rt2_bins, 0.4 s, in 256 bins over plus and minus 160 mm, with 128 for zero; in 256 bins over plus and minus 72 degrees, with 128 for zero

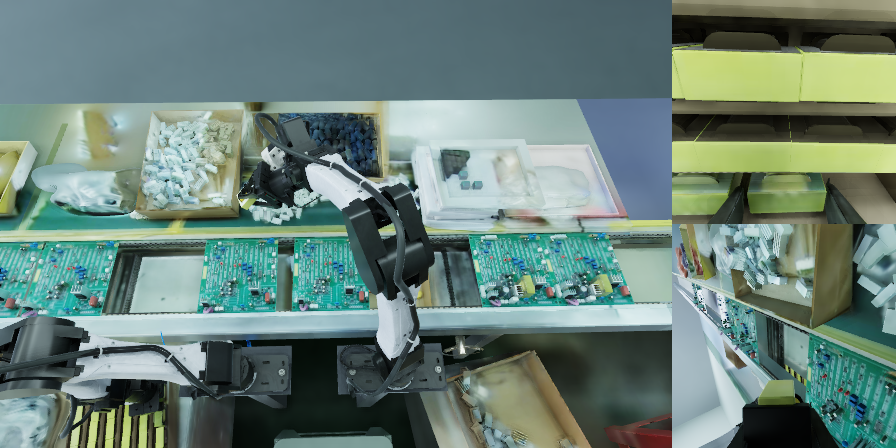R 348 148 146, 2 80 -60, 0 -60 -80, 29. L -14 391 -172, 3 0 -100, 99 17 3, 49. Camera -118 -26 872, 48 -2 -88, -2 -100 1

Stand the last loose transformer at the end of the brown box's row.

0 106 56 133 147 178 98 255 128 131 151 129 128 128 114
